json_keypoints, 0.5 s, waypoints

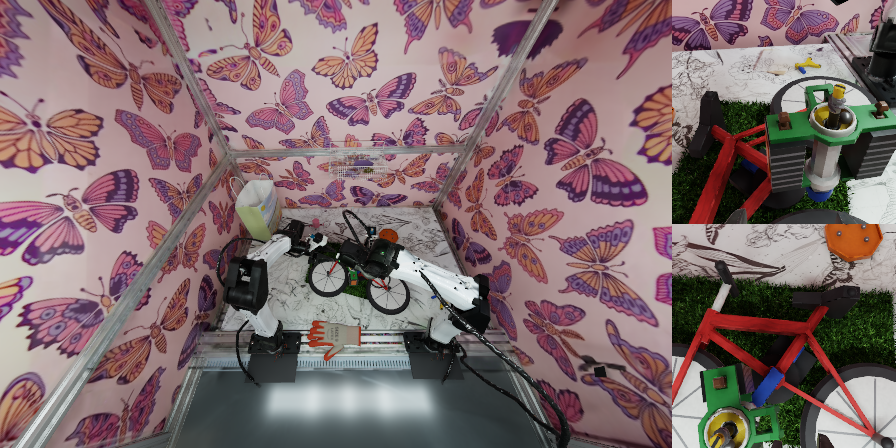R 230 -58 266, 61 -11 -79, -14 -99 3, 15. L 285 79 199, -14 -96 -25, -99 15 0, 41. Camera -116 49 883, 64 1 -77, 0 -100 -2
{"right": {"points": [157.4, -44.5, 360.6, 232.6, -40.4, 265.5, 227.7, -74.7, 266.5]}, "left": {"points": [302.5, 194.0, 228.5, 255.3, 83.5, 199.1, 315.4, 74.5, 199.1]}}

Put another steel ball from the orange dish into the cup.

{"right": {"points": [341.7, -116.6, 271.5, 372.1, -110.6, 154.2, 378.9, -145.1, 159.6]}, "left": {"points": [302.7, 194.1, 228.1, 255.9, 83.4, 199.0, 315.1, 74.6, 198.9]}}
